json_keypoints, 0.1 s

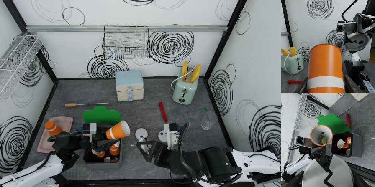R 83 -79 329, 54 74 -41, 12 -54 -83, 74. L 161 44 285, 13 -97 23, -99 -14 -4, 54. Camera -132 -48 895, 63 -2 -77, -2 -100 1
{"right": {"points": [17.5, -167.6, 377.4, 77.1, -53.8, 367.7, 88.0, -104.8, 289.8]}, "left": {"points": [146.0, 159.6, 257.7, 124.9, 38.5, 283.4, 197.9, 49.0, 286.7]}}

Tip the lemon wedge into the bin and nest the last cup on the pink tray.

{"right": {"points": [17.5, -167.6, 377.4, 77.9, -57.7, 361.8, 87.2, -100.9, 295.7]}, "left": {"points": [149.4, 180.4, 250.6, 135.7, 58.7, 253.1, 185.4, 63.3, 253.2]}}
